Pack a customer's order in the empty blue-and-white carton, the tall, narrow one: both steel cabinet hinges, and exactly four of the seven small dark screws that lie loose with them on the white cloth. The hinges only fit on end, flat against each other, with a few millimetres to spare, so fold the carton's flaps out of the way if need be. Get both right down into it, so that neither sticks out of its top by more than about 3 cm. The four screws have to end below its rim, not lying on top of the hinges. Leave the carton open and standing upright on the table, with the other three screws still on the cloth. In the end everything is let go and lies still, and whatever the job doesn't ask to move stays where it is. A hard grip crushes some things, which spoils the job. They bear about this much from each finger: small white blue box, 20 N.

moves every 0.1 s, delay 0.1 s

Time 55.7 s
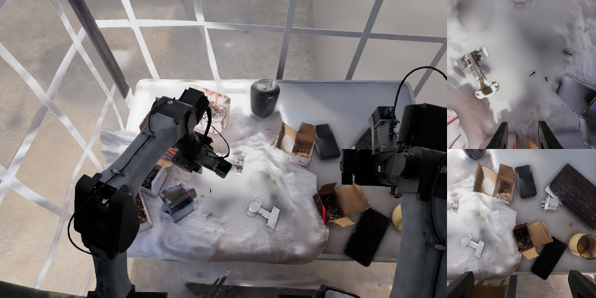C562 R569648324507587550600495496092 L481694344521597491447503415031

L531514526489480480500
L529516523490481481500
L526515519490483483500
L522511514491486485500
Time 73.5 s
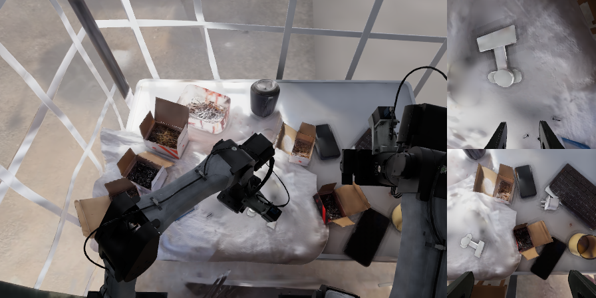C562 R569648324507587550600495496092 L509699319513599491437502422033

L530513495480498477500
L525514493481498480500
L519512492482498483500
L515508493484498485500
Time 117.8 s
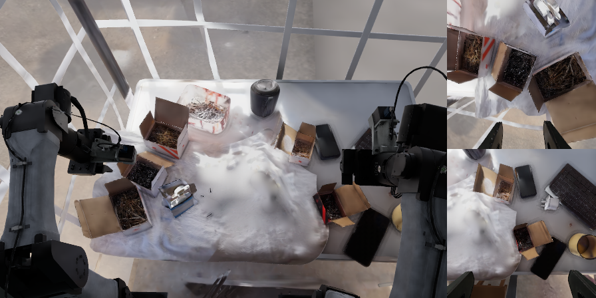C562 R569648324507587550600495496092 L427666336524596513490516402041

L492506507497490494500
L493505507497490493500
L493505508497491493500
L495506507497493495500
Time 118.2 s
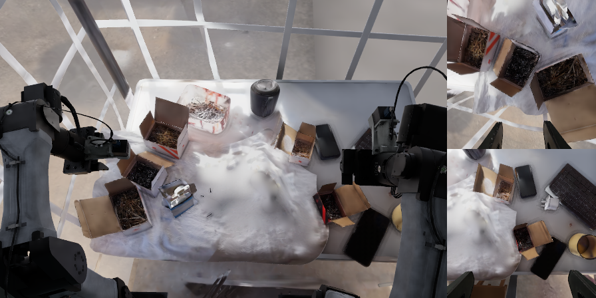C562 R569648324507587550600495496092 L424666337526595515499516401041

L498507505496495496500
L499507504496497497500
L499507503497497497500
L499508503497497497500
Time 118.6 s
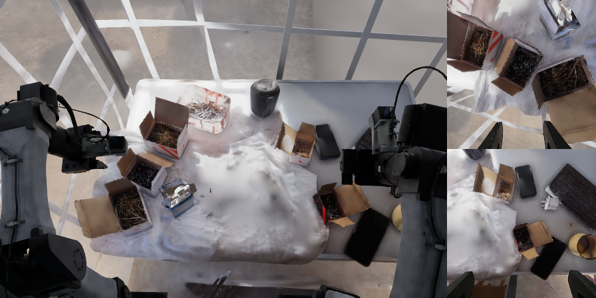C562 R569648324507587550600495496092 L423665338528595516501516401041

L499508503497497497500
L499508502497498498500
L500506501
L500503500
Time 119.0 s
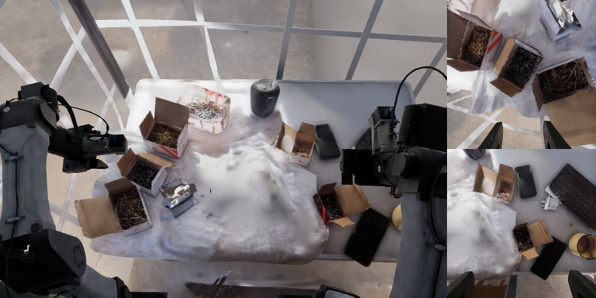C562 R569648324507587550600495496092 L423667338529595514504514401041

L500502499
L500502499
L500502499
L500502499
L500502499
L500502499
hold
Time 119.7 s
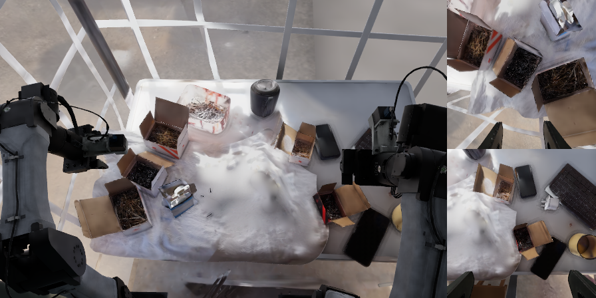C562 R569648324507587550600495496092 L423667338530595514504513401041

hold
hold
hold
hold
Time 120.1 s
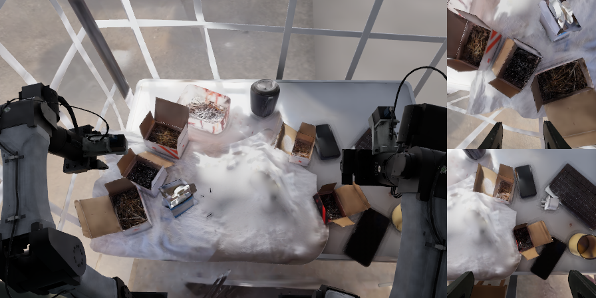C562 R569648324507587550600495496092 L423667338530595513504513401041

hold
hold
hold
hold
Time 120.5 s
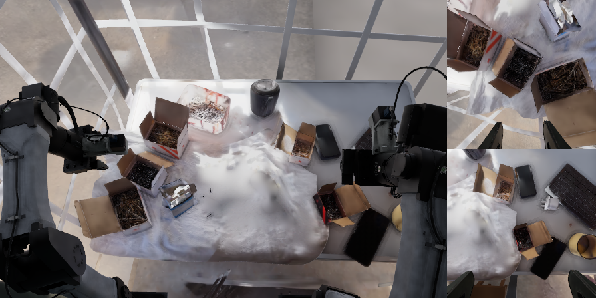C562 R569648324507587550600495496092 L423667338530595513504513401041

hold
hold
hold
hold
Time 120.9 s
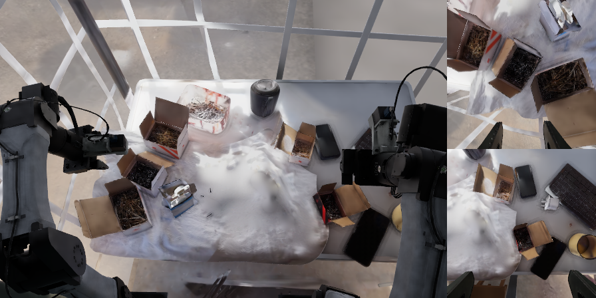C562 R569648324507587550600495496092 L423667338530595513504513401041

done
